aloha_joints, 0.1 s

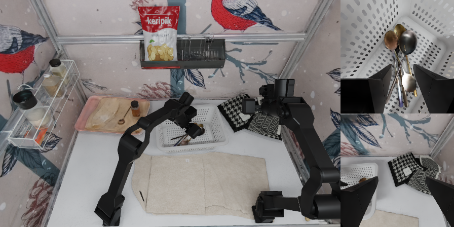R joints 0 71 75 -44 1 0, 356 -309 295, 76 -1 -65, -1 -100 0, 86. L joints -37 129 106 -46 11 12, 401 -31 69, 18 -37 -91, -78 -62 9, 38. Camera -199 71 899, 65 -1 -76, -2 -100 0
[-0.638, 2.246, 1.858, -0.801, 0.185, 0.207, 0.44, -0.002, 1.239, 1.304, -0.776, 0.010, 0.006, 1.00]

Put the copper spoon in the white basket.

[-0.544, 2.112, 1.789, -0.862, 0.181, 0.251, 0.44, -0.002, 1.239, 1.304, -0.776, 0.010, 0.006, 1.00]
